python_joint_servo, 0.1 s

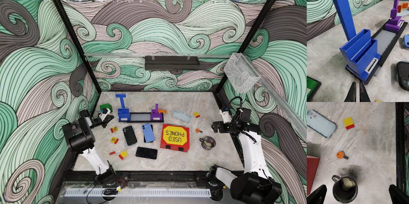R joints -20 64 58 -54 -11 -21, 266 -367 190, 52 2 -85, 6 -100 1, 93. L joints 32 109 59 -17 65 70, 390 364 89, 61 -69 -39, -77 -64 -7, 7. Camera -120 60 894, 64 0 -77, 0 -100 1
right.servo_j([-0.348, 1.123, 1.011, -0.951, -0.198, -0.363])
right.gripper.move(0.093)
left.servo_j([0.553, 1.907, 1.022, -0.296, 1.129, 1.226])
left.gripper.move(0.007)

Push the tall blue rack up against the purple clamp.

left.servo_j([0.537, 2.037, 1.084, -0.231, 1.215, 1.186])
